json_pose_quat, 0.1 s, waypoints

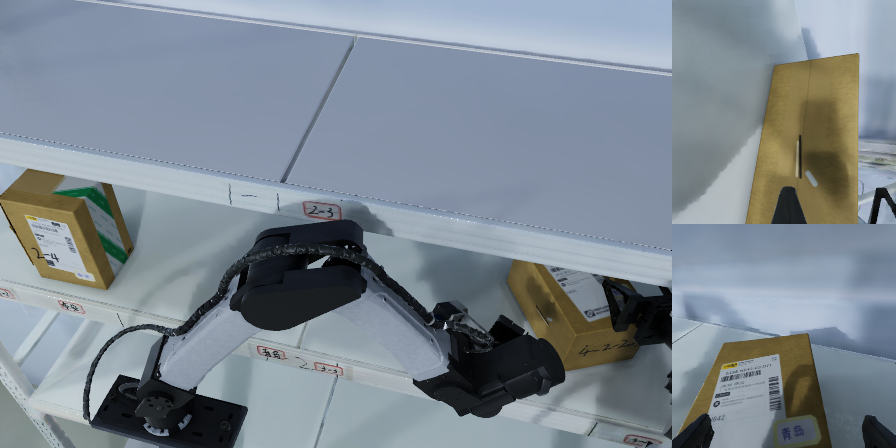R 312 -315 149, 86 47 -18, 45 -88 -15, 93. L 239 -159 72, 89 -25 -39, 32 -28 91, 0. Camera -338 -34 828, 68 19 -71, 26 -97 0
{"right": {"position": [0.312, -0.315, 0.149], "rotation": [0.207, -0.755, -0.131, -0.608], "gripper": 0.093}, "left": {"position": [0.239, -0.159, 0.072], "rotation": [0.409, 0.709, 0.437, 0.373], "gripper": 0.000}}

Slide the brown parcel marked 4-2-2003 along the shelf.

{"right": {"position": [0.313, -0.315, 0.141], "rotation": [0.218, -0.762, -0.117, -0.598]}, "left": {"position": [0.243, -0.165, 0.073], "rotation": [0.411, 0.708, 0.438, 0.372]}}
